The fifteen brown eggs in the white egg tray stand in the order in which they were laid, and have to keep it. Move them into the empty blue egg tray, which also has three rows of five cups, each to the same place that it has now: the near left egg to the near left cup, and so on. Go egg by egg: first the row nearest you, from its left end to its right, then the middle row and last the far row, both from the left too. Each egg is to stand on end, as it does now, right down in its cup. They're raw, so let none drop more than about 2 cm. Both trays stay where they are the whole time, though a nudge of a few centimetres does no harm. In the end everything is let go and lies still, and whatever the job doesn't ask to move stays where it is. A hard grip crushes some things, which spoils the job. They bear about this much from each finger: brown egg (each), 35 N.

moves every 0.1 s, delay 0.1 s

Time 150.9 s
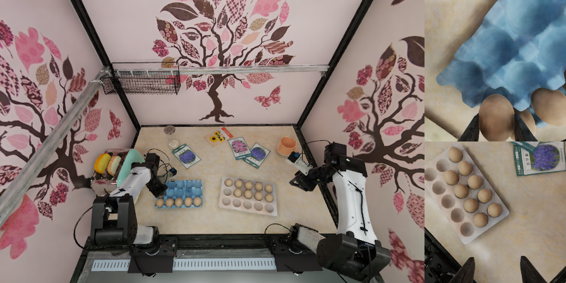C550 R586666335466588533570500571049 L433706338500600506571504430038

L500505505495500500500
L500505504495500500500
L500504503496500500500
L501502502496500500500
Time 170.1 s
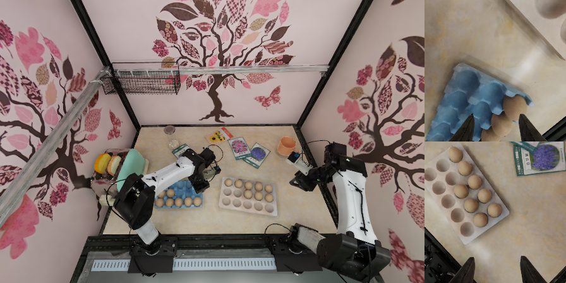C550 R586666335466588533570500571049 L486697340503600504550502413050

L542501496498495502500
L542501496498494502500
L541501495498494502500
L541501495499494502500
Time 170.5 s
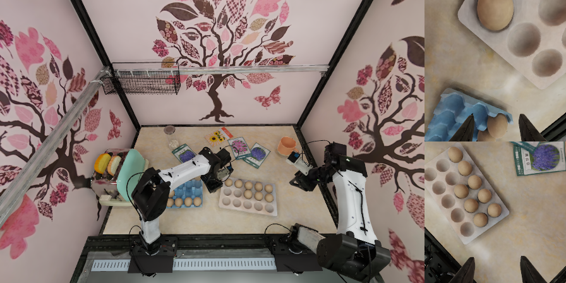C550 R586666335466588533570500571049 L500697340502600502551501414050

L541501495499493501500
L541502494500493501500
L540502494500492501500
L540503494500492500500
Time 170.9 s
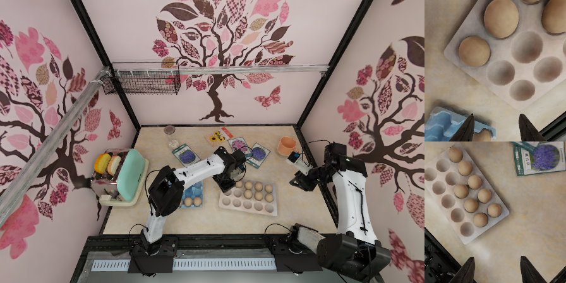C550 R586666335466588533570500571049 L515696339503600502553500415050

L541503494500492500500
L541503494500492499500
L540504494501493498500
L526504494500495499500
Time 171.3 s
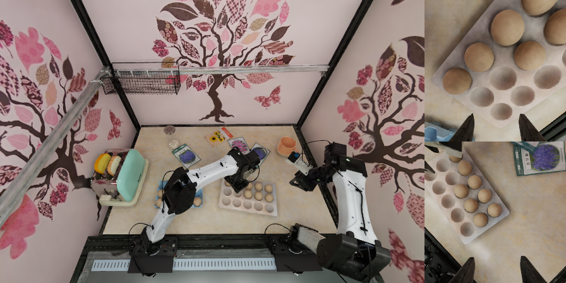C550 R586666335466588533570500571049 L529696339505600503557500418050

L523505494501497499500
L522504495501499498500
L525504496502500497500
L521505494
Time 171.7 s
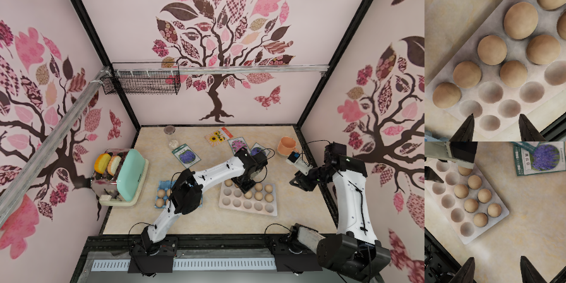C550 R586666335466588533570500571049 L536696339508600504558499419050

L517508495501501499500
L515511496
L514512496
L513512496
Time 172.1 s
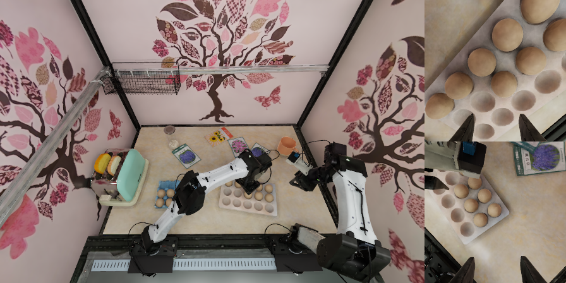C550 R586666335466588533570500571049 L541697338510599505557499418050

L512511495
L511510495500500500500
L511510496
L510509496
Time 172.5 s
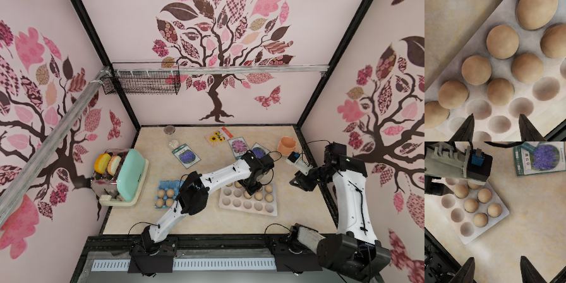C550 R586666335466588533570500571049 L544699338510599505556499417050

L509508496
L506506495
L505506495
L505505495
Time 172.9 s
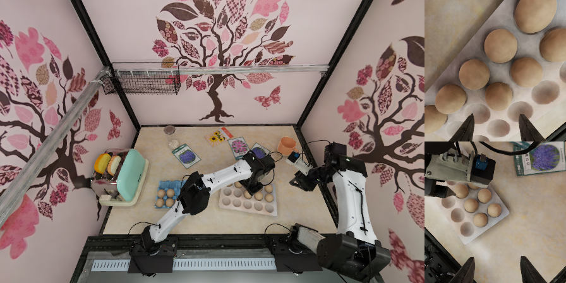C550 R586666335466588533570500571049 L545700338510599505556498417050

L505505495
L505505496
L503503498
L502501501
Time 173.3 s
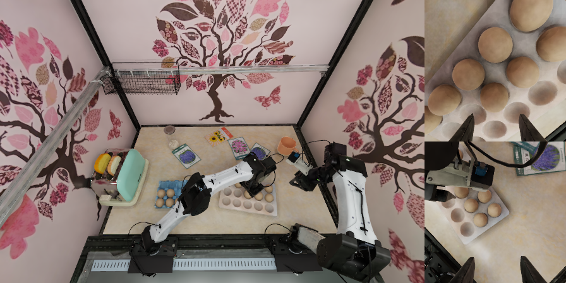C550 R586666335466588533570500571049 L546701337509599505556498417050

L501499502
L501499502
L501499502
hold
hold
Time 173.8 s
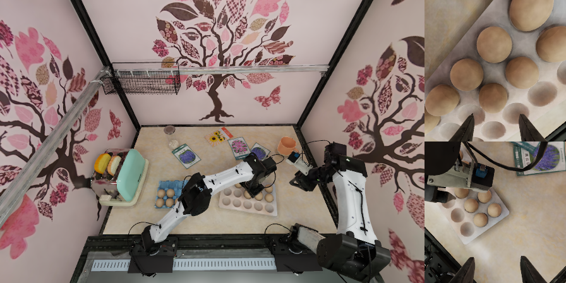C550 R586666335466588533570500571049 L546701336509599505557498418050

hold
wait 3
L499507502
L500512503499500502500
L500515503
